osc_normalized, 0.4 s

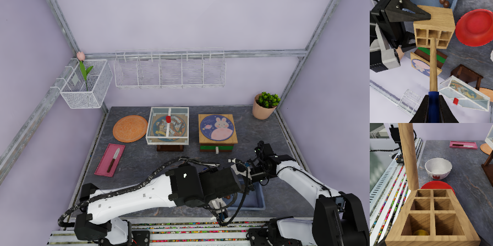R 184 -125 151, -7 91 -42, 100 7 -3, 70. L 150 -34 286, 59 -29 -76, -19 86 -47, 13. Camera -113 52 887, 64 0 -77, -2 -100 -1

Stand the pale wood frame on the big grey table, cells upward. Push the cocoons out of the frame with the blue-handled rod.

[0.028, 0.149, 0.021, 0.032, -0.022, -0.001, 0.01, 0.024, 0.178, 0.004, 0.004, -0.017, -0.020, 1.00]
